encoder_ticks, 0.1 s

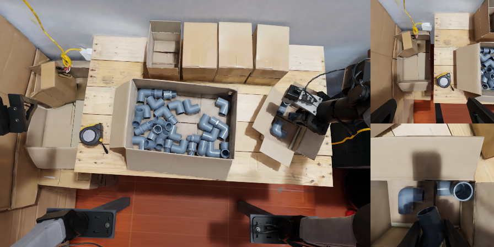R joints -14 102 75 -61 -17 -76, 331 -334 68, 10 30 -95, 89 -46 -5, 32. L joints 11 76 100 -83 6 10, 280 352 301, 50 0 -86, 0 -100 0, 92. Camera 154 -2 753, 21 0 -98, 3 -100 0
1894,3204,2902,1351,1850,1185,32,2177,2917,3185,1102,2117,2163,92

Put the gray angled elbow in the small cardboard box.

1889,3232,2863,1411,1841,1176,25,2177,2917,3185,1102,2117,2163,92
